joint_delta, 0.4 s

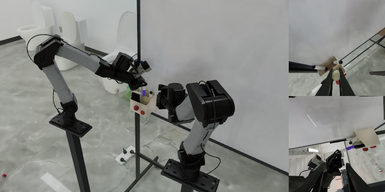R joints 44 74 17 50 -2 98, 259 -47 1115, 68 72 -12, -19 1 -98, 52. L joints -43 76 41 3 -11 10, 310 65 1099, 74 -42 -53, -61 -75 -24, 16. Camera -575 -426 1695, 73 40 -56, 49 -87 1

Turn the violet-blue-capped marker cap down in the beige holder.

R500500500500500500501 L493524492519491492484
